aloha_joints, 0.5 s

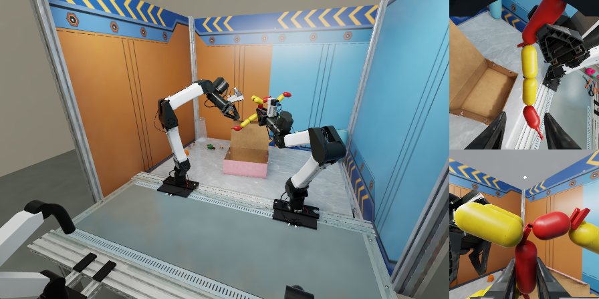R joints 39 59 33 52 -10 3, 248 -62 399, 58 69 44, 76 -65 4, 25. L joints -36 79 100 -72 33 7, 199 50 358, 11 -76 -64, -84 -42 34, 53. Camera -828 -270 634, 86 33 -39, 36 -93 0
[-0.626, 1.371, 1.749, -1.256, 0.580, 0.126, 0.56, 0.683, 1.032, 0.579, 0.912, -0.166, 0.050, 0.27]

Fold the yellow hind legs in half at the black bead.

[-0.626, 1.372, 1.745, -1.240, 0.599, 0.112, 0.55, 0.684, 1.039, 0.578, 0.902, -0.161, 0.041, 0.00]
